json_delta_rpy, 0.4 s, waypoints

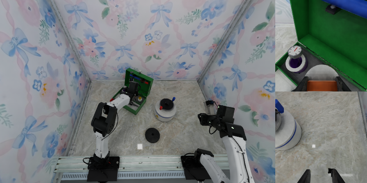R 233 -334 218, 65 0 -76, 0 -100 0, 34. L 520 129 135, 78 1 -62, 2 -100 1, 43. Camera -94 95 902, 61 -2 -79, -1 -100 1

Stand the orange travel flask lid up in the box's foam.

{"right": {"position": {"x": 0.3, "y": 0.3, "z": -0.1}, "rotation": {"roll": 0.0, "pitch": 0.1, "yaw": 0.0}, "grip": 0.38}, "left": {"position": {"x": 0.6, "y": 0.2, "z": -24.1}, "rotation": {"roll": 0.0, "pitch": 0.1, "yaw": -0.5}, "grip": 0.35}}
